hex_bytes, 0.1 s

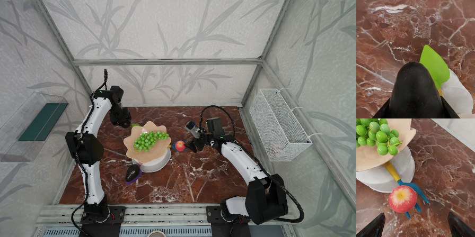R 60 705 448, -66 62 41, 52 -1 86, 84. L -314 707 566, 7 98 16, 93 -13 36, 57. Camera 886, 0 76 64, 100 0 0

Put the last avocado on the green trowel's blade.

79D86C7C27AD7FA8451AE7EB87E85580280479E77A
